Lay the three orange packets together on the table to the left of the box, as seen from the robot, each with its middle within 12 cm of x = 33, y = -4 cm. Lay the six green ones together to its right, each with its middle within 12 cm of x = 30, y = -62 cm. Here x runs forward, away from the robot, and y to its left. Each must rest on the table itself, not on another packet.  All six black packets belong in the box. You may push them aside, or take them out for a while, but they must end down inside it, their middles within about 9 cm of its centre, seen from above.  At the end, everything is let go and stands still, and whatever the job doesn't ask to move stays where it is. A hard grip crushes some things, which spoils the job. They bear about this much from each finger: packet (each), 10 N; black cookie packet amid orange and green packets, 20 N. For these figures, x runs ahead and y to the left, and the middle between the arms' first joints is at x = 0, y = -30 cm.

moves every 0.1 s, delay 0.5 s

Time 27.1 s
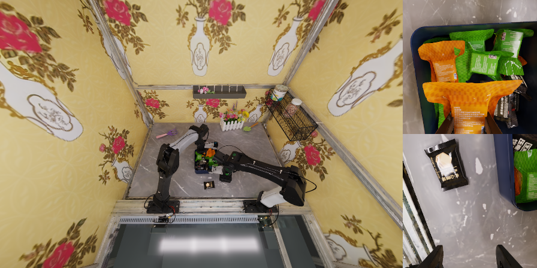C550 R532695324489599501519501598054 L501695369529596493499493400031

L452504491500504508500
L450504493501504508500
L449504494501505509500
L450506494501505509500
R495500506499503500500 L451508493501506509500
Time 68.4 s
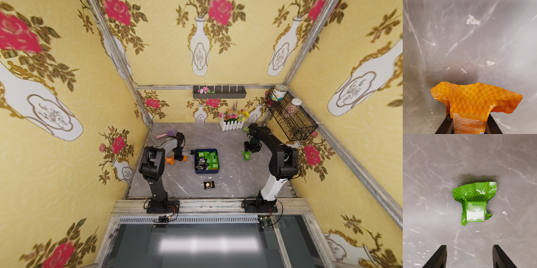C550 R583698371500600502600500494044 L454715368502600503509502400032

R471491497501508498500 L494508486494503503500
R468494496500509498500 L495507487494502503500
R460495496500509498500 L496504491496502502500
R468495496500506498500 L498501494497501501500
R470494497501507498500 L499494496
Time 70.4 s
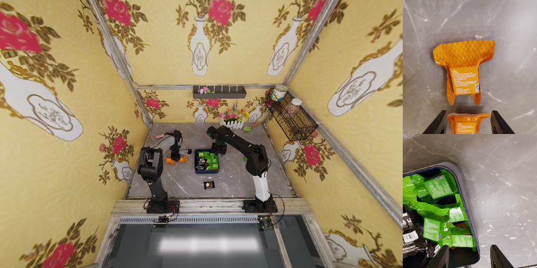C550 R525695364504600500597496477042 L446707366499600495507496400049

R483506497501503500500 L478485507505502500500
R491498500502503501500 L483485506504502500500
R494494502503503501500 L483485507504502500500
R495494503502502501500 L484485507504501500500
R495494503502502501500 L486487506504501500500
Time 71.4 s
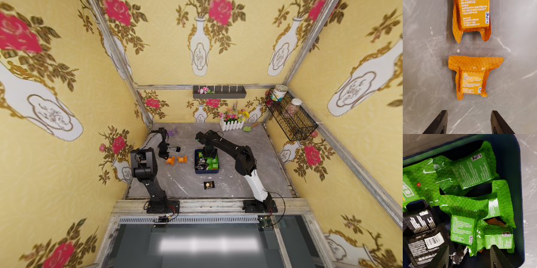C550 R513702361506600498596493472042 L429703367499600497506497400049

L495492505
L497493504
L498493504
L498493504
L498493504
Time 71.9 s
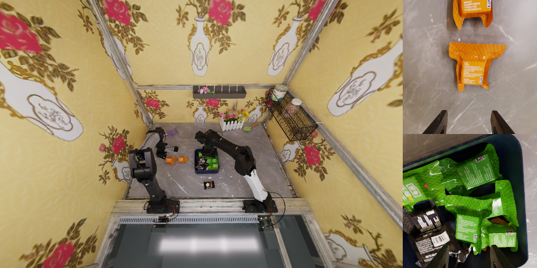C550 R512701361506600498596494471042 L425702367499600497506497400049

L498493504
L499495503
L500497501
L501498500
hold
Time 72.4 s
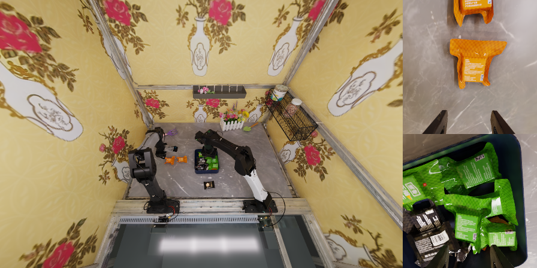C550 R512701361506600498595493471042 L425701368499600498505498400049

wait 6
R499503500500500499500
R499506500500500498500
R499507499499500497500
R499508498499500497500
R499507498500501497500
R500505498500501497500
R500506499500501497500
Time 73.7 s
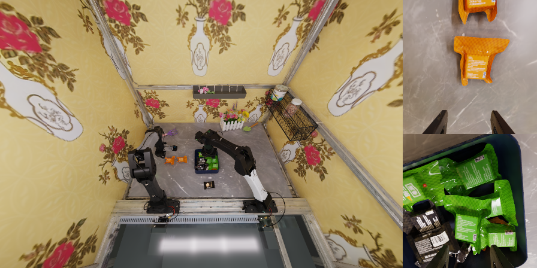C550 R512702361507600499595493471042 L424700368499600499506499400049

R500507499500501497500
R500507499500501497500
R500507498500502497500
R500507498500502497500
R501506499500502497500
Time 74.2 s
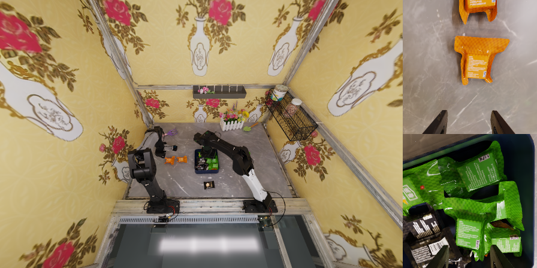C550 R511705361511599498595489472042 L424700368499600499506499400049

R501507499500501497500
R501507499500501497500
R501506498
R501507498499501498500
R502508499499501498500
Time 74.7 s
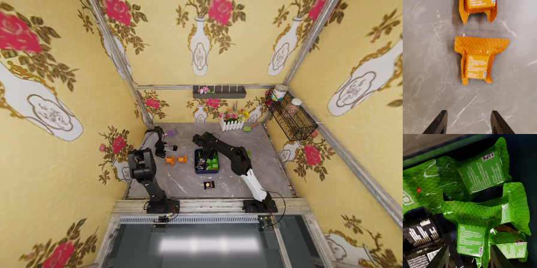C550 R511708361513599498595487471042 L424700368499600499506499400049

R502508499
R502508499499501498500
R502507499
R503508499499502498500
R503509499499502497500
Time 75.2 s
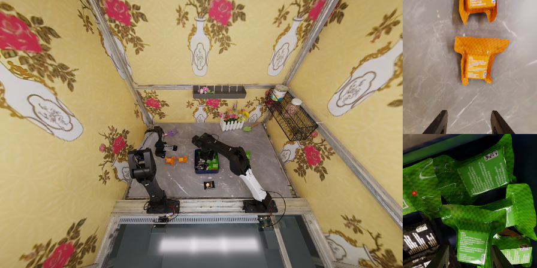C550 R511710361516599497595484472042 L424700368499600499506499400049

R503510499498501497500
R503510499498501497500
R503507498
R503505498
R503503498
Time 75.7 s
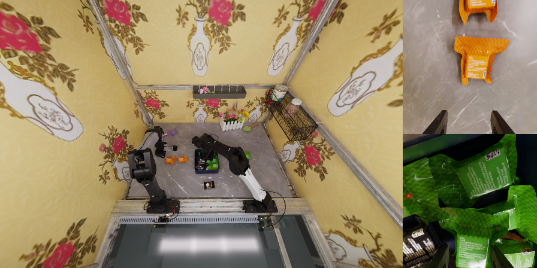C550 R511712361517598497594483471042 L424700368499600499506499400049

R503504498
R503503498499501499495
R503503498499501499495
R503503498499501499495
R503503498499501499495
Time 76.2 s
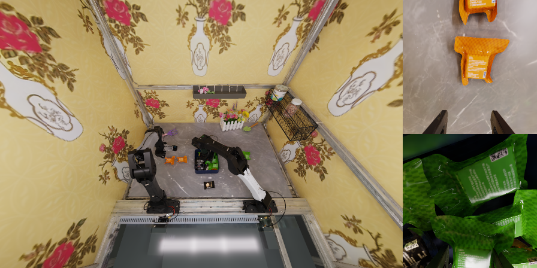C550 R511715361519598495594481472042 L424700368499600499506499400049

R503503498499501499495
R502502499500501500495
hold
hold
hold
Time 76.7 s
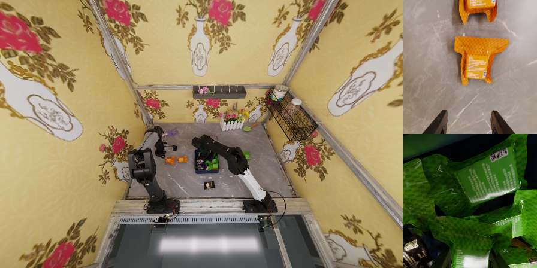C550 R511715360519598495594480472035 L424700368499600499506499400049

R500500500
hold
hold
hold
R500496500
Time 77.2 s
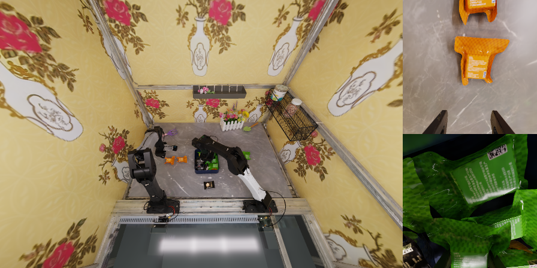C550 R512716360520598495593480471031 L424700368499600499506499400049

R500492500501500501500
R500486500502500502500
R500480500503500503500
R500473501504500505500
R500465501505500506500
R498457502507499508500
R497451503509499509500
R497448502509499510500
R497447503510499510500
R498459502507499508500
R499471501505499505500
R500480500504499503500
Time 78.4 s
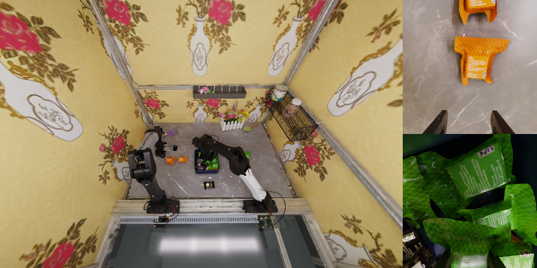C550 R512710360517599497594483470031 L424700368499600499506499400049

R500483500503499503500
R500483500503499503500
R500483500503499503500
R500484501503499503500
R500487500502499502500
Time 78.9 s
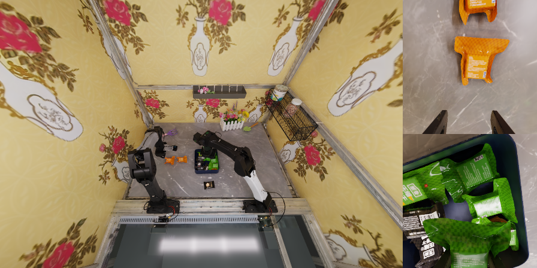C550 R511701361510599503595491470031 L424700368499600499506499400049

R500494500
hold
hold
hold
hold
hold
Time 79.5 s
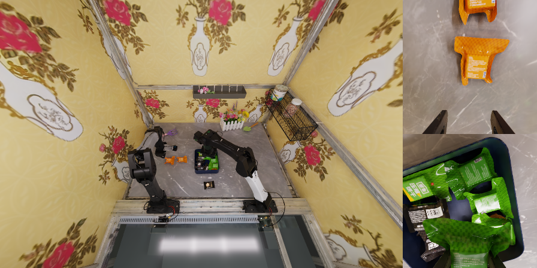C550 R511696361508600506595495469031 L424700368499600499506499400049

R499501501
R499501501
R499502501
R499503500
R500503500
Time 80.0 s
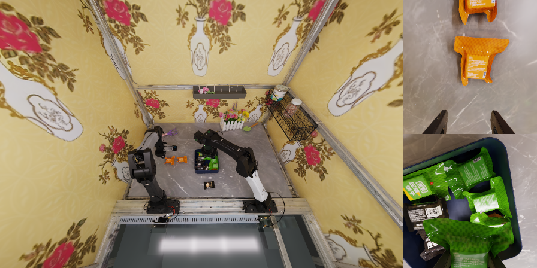C550 R511696360508600506595494470031 L424700368499600499506499400049

R500503500
R500503500
R500503500
R500503500
R500503500
R500503500
R509497499
R518492498
R531488495501499500500
R540478496503499502500
R535470500506499505500
R534471503508499506500
R535480500507498505500
R539487497505497504500
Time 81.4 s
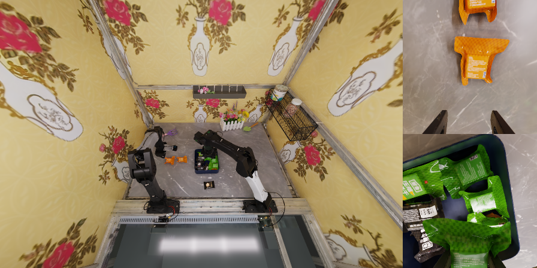C550 R515699358512599502595489472031 L424700368499600499506499400049

R541488499506497504500
R541488500507497505500
R540490500507496504500
R540492500507496504500
R541494500507495504500
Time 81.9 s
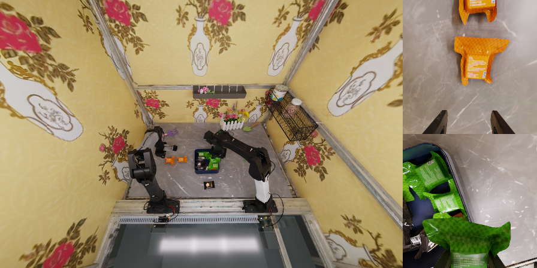C550 R531693356511599504596491472031 L424700368499600499506499400049

R540495499507495504500
R540494499507495504500
R540495499507495504500
R539496499507495503500
R539499498507495503500
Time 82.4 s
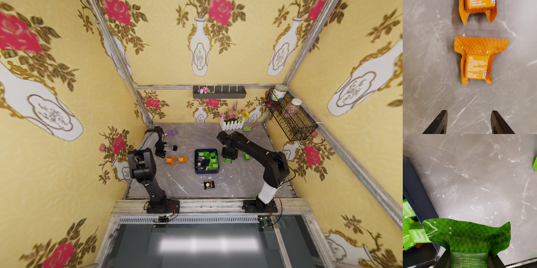C550 R549692354509599507596493474031 L424700368499600499506499400049

R538501498507494503500
R537502498506494503500
R535508499506494504500
R532514500507493504500
R528518499507493504500
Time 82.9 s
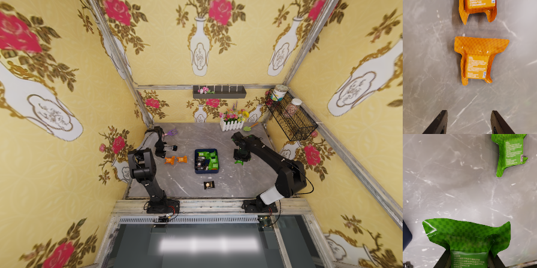C550 R568693351508599511597495475031 L424700368499600499506499400049

R521524502507493505500
R515528506508493505500
R511529508509494505500
R505519510509495504500
R500515513509496504500
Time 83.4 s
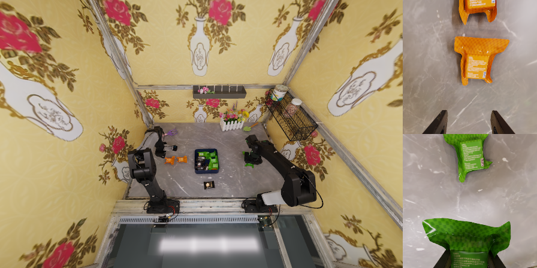C550 R585699347508599511597495477031 L424700368499600499506499400049

R498514514509497504500
R498517510507498504500
R498517507505499504500
R497513508505499504500
R497511508505499504500
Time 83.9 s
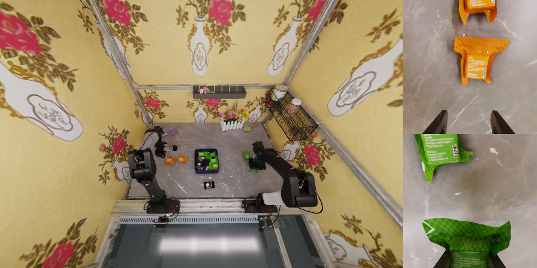C550 R592710346507599514598496482031 L424700368499600499506499400049

R497510507505500504500
R497510506504500504500
R497509505504500504500
R497508505504500504500
R497506504504500504518
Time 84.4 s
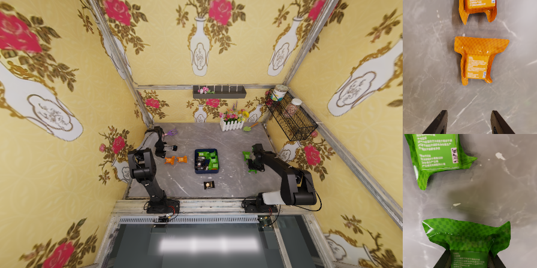C550 R593716347507598516599496483031 L424700368499600499506499400049

R496503504504500504518
R496502504503500504511
R496502503503500504500
R496502502502500504500
R496501502502500504500
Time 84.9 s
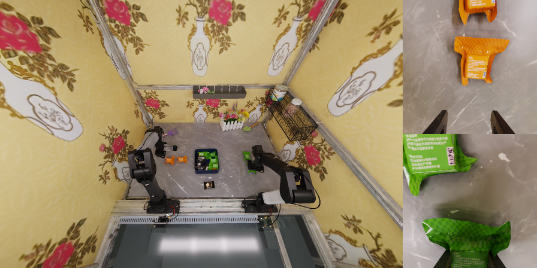C550 R593719347506598517598496483043 L424700368499600499506499400049

R496501502502499503500
R497500502502499502500
R498500501
hold
R500498501
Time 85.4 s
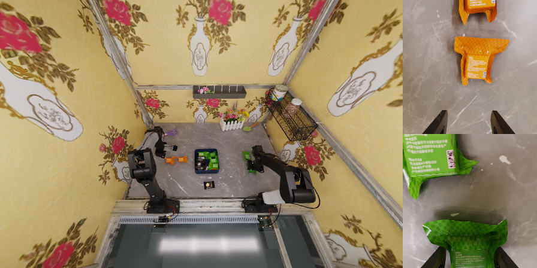C550 R593719348505598518598498483049 L424700368499600499506499400049

R501498501
R501498500
R501498500
hold
hold
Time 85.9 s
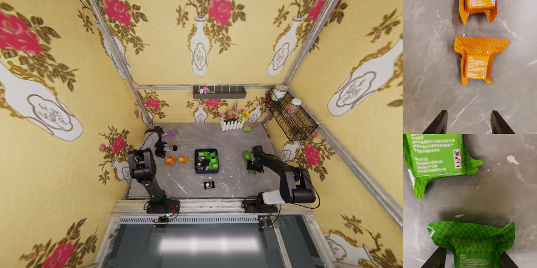C550 R592720348503598519599500484049 L424700368499600499506499400049

R497488500
R493477499
R488461500498495498495
R483449502498489497495
R480450498495483495500
R479457492491480492500
R477467487489477490500
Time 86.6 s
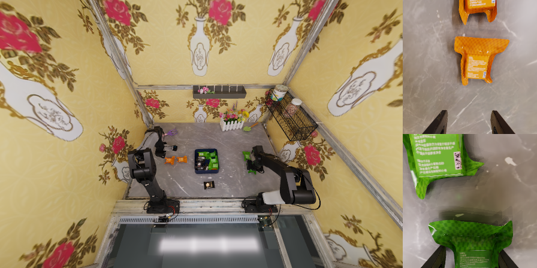C550 R592718348503598520599500484049 L424700368499600499506499400049

R476473487488476489500
R475482488487476489500
R474488490487476489500
R473493492488476489500
R473496493489476490500
